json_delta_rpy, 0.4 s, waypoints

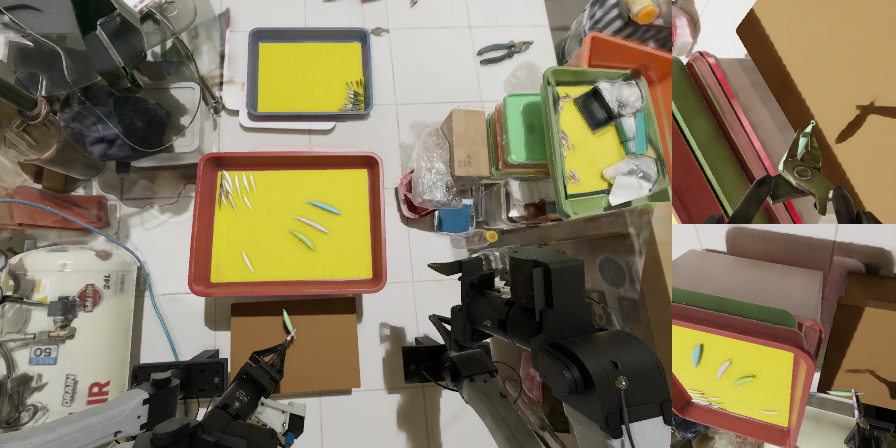R 178 -222 401, 23 42 -88, -97 -1 -26, 92. L 59 77 295, 40 -41 -82, -65 50 -57, 61. Camera 218 -35 912, 17 -4 -98, -5 -100 3

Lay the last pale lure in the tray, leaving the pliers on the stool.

{"right": {"position": {"x": -0.2, "y": -0.1, "z": -0.1}, "rotation": {"roll": 0.0, "pitch": 0.1, "yaw": 0.0}}, "left": {"position": {"x": 15.4, "y": -24.5, "z": 98.2}, "rotation": {"roll": 1.1, "pitch": 1.0, "yaw": 3.4}, "grip": 0.61}}
